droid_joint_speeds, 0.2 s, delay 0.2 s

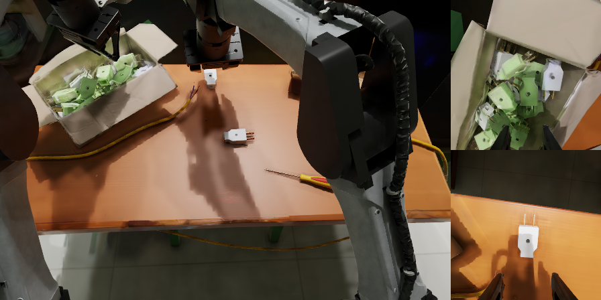R joints 28 135 121 -59 5 21, 475 6 74, 30 6 -95, 12 -99 -2, 47. L joints -2 130 128 -83 6 26, 458 194 136, 10 -10 -99, -49 -87 4, 32. Camera 28 3 564, 46 -3 -89, -4 -100 1

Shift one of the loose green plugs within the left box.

[-0.01, 0.14, -0.07, 0.23, 0.04, -0.02, 0.50, 0.00, 0.24, 0.02, 0.01, 0.05, -0.04, 0.65]
